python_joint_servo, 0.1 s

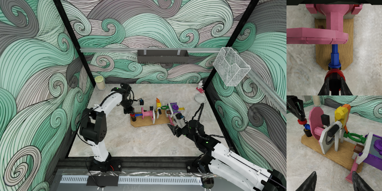R joints 36 45 20 -1 -2 -1, 235 -121 152, 70 57 -43, 63 -78 0, 59. L joints -17 102 83 -62 19 62, 332 148 127, 5 -35 -94, -99 -17 1, 20. Camera -132 66 861, 65 1 -76, 1 -100 0
right.servo_j([0.630, 0.781, 0.352, -0.023, -0.035, -0.013])
right.gripper.move(0.059)
left.servo_j([-0.292, 1.788, 1.455, -1.085, 0.326, 1.084])
left.gripper.move(0.020)

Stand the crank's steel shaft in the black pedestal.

right.gripper.move(0.060)
left.servo_j([-0.256, 1.757, 1.399, -1.043, 0.386, 1.124])
left.gripper.move(0.000)
